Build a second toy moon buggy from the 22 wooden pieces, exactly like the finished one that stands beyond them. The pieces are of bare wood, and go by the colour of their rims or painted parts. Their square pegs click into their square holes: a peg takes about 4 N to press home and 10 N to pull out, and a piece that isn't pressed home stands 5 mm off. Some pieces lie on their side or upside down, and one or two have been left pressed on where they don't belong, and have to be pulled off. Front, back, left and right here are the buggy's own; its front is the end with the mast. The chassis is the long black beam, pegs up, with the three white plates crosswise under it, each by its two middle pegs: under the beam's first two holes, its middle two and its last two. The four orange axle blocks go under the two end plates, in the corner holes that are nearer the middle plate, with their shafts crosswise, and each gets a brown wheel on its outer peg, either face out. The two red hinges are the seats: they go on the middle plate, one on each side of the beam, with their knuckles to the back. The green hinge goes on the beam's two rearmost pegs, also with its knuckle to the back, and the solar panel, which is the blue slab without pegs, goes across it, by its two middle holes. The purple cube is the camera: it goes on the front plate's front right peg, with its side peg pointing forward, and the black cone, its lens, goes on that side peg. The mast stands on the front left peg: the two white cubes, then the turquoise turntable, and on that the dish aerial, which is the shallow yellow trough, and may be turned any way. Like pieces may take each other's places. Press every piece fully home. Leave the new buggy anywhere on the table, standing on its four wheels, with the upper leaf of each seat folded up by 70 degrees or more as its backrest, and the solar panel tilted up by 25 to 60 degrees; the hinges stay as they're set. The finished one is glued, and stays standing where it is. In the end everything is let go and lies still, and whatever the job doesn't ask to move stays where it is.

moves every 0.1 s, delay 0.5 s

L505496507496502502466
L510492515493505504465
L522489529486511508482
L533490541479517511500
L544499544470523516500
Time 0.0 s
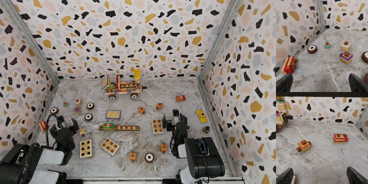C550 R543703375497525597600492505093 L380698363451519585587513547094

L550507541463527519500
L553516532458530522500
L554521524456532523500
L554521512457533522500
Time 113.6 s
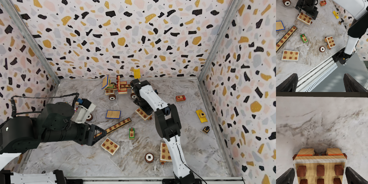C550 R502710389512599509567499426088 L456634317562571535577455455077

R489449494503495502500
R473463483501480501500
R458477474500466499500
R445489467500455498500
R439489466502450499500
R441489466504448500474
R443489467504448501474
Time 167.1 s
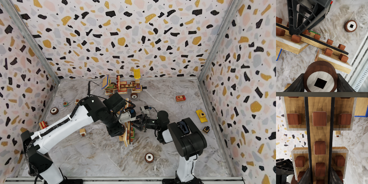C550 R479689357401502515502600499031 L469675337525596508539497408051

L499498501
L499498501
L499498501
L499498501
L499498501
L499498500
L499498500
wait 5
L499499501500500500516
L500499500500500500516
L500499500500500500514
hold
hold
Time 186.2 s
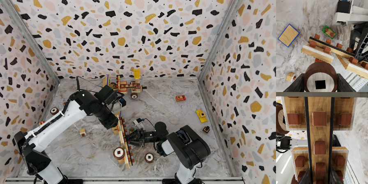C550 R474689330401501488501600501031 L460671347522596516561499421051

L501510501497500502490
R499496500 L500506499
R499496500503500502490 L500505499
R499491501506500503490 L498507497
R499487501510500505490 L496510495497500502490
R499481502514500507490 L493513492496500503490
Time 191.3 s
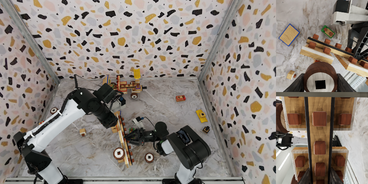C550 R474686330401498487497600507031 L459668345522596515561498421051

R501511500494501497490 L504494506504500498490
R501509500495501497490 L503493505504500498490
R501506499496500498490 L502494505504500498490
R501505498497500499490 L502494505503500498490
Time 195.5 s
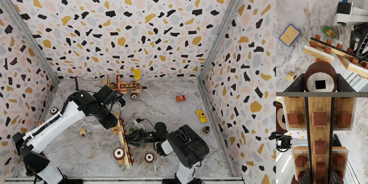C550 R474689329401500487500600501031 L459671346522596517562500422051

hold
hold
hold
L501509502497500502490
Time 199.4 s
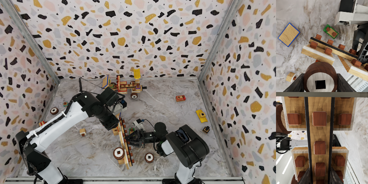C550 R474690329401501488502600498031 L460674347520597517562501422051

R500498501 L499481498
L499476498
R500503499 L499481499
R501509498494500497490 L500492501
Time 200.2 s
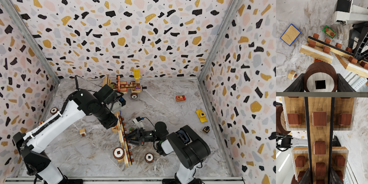C550 R474686330401498488498600507031 L459666346522596518562500422051

R501511498494500497490 L503502505
R501510498495500497490 L502500504
R501507499496500498490 L502498504
R500503500 L502497504
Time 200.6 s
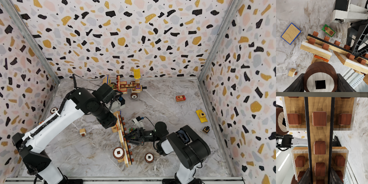C550 R474686330401498488498600506031 L459666345521597516562500421051

R500501500 L502497503
L501498503
hold
hold
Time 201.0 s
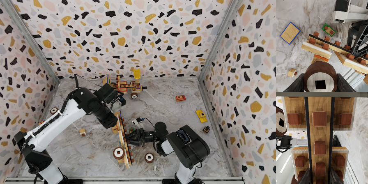C550 R474689330401500488500600501031 L459667345520597515562500422051

L499499502500494499490
L499497502500487499490
L499500502499482498490
L499504502499478498490
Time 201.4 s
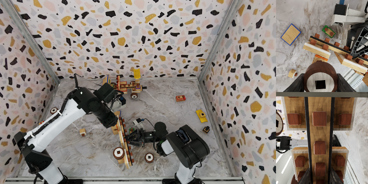C550 R474689330401501488501600500031 L460667346521596516562500421051

L499512501499483498490
L498519499499489499490
L498516497499495500490
L498504497
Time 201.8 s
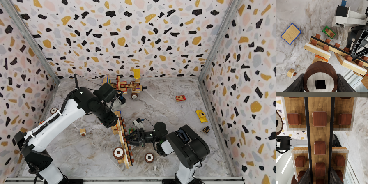C550 R474689330401501488501600500031 L460666346521596518568499427051

L499495497503499498490
L498495496
L497496495
L496497494
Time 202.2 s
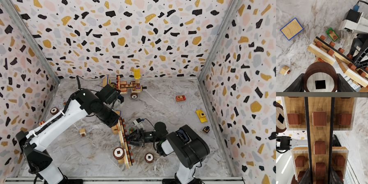C550 R474689330401501488501600500031 L459672347518597517577497437051

L497498494
L498499497
hold
hold
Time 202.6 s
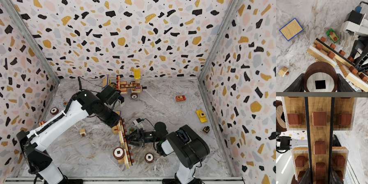C550 R474689330401501488501600500031 L460672348519596520578497437051

hold
L500503500499499502490
L500504501
L500504501
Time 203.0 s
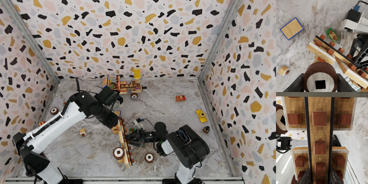C550 R474689330401501488501600500031 L459671347520596521578497437051

L500504501
L500504500
L501504500
L501504500
L501504500
L500503500
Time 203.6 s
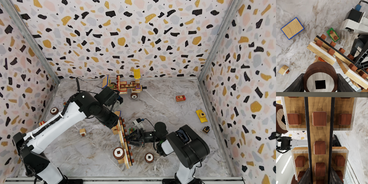C550 R474689330401501488500600500031 L459671347519596521579498438051

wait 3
L501506501498500502490
L503514503497500503490
L503512503497500503490
R500498501 L502509502
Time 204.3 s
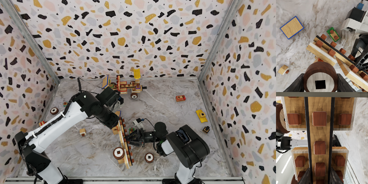C550 R474689330401501488500600500031 L459672347518596520579498438051

R499495502504500502490 L501504501
R499494501504500502490 L501503501
R499490501507500503490 L499505499
R499486502511500505490 L497508497498500502490
R499480503516500507490 L495512494497500503490
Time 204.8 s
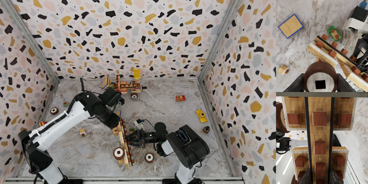C550 R474690329401502488502600497031 L460675348515597518579499438051

R499473503520500509490 L492516491496500504490
R499470503523500510490 L490518489495500504490
R498466502526500511490 L489519487494500505490
R498466502526500511490 L490519487493500505490
R498466502526500511490 L490518488493500506490
R499475503518500508490 L494512492495500504490
R499483503512500506490 L497507495497500501490
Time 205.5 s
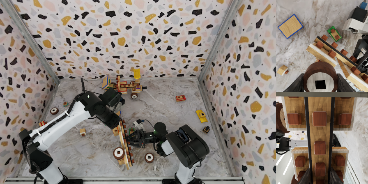C550 R474691329401502488502600497031 L460675348516597519579499438051

R499489502507500504490 L499502497499500500490
R499494501503500502490 L501496500500500499490
R499497501 L499497501
R500497501 L499497501
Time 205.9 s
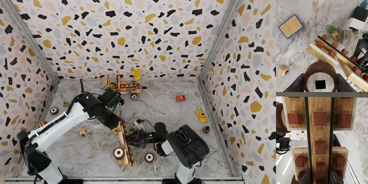C550 R474691329401502488502600497031 L459675347516597519579499438051

R500497501
R499497501
R499497500
R499497501
R500498501
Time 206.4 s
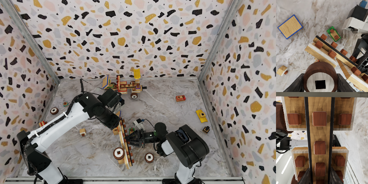C550 R474690330401501489501600500031 L460675347517597519578498438051

R500498501
R499498501
R499493501505500502490 L498505498499500501490
R499488502509500504490 L496509495497500503490
R499479502515500507490 L493516492495500505490
R499471502522500510490 L490523489493500507490
R499467502525500511490 L488526487492500509490
R499463502528501512490 L486528486491500510490
R499462502529501513490 L487525487488499508490
R500462502529501513490 L487523487485499507490
R500462502529501513490 L488524486489500505490
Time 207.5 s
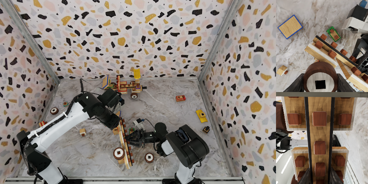C550 R474689330401500489500600501031 L460675347517597519578498438051

R500461502529501513490 L488523485494500503490
R499460501530500513490 L488522485498501507490
R499459502531501514490 L488519486499501512490
R499459502530501514490 L488518488494501515490
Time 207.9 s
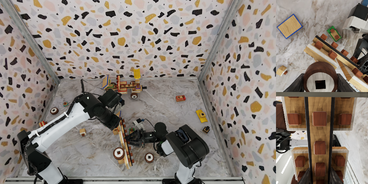C550 R474690330401501489501600500031 L460676347516597518579498438051

R500459501528501514490 L488519488488500516490
R500461501526501513490 L488521488484500510490
R501464498525500513490 L488526485482500505490
R501466496524499512490 L488529482485501504490
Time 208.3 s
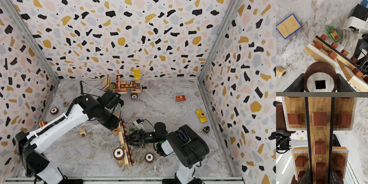C550 R474690330401502488502600500031 L459677347518596521579499439051

R501467496525499513490 L488529481489502507490
R501478495516499509490 L492521485494502505490
R501489496508499505490 L496512490496502503490
R502496495502499503490 L498506494498502502490
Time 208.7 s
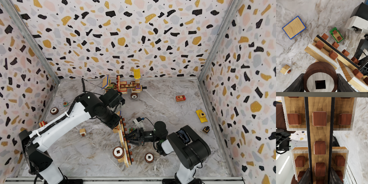C550 R474689331401501490501600503031 L460674348514597521580502439051

R502505494495499500490 L500501496499502501490
R502505494495499500490 L499502495
R502506493495498500490 L499504494498502501490
R502508493494498499490 L499507494497502502490
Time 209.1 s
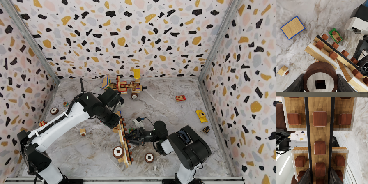C550 R474689331401502490501600503031 L460675348517596522580500440051

R502508493494498499490 L499508494497502502490
R502508493494498499490 L499508494497501502490
R502508493494498499490 L499508494497501502490
R502508493494498499490 L499508494497502502490
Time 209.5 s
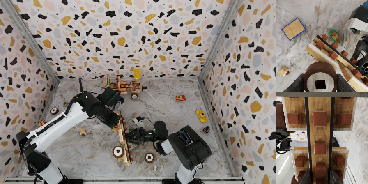C550 R474688332400501491500600505031 L460673349517596523580500440051

R502509493495498499490 L498508494497502501490
R502509494496498499490 L499508494497502501490
R502508494496498499490 L499508494497501501490
R502507494496499498490 L499507495497501501490
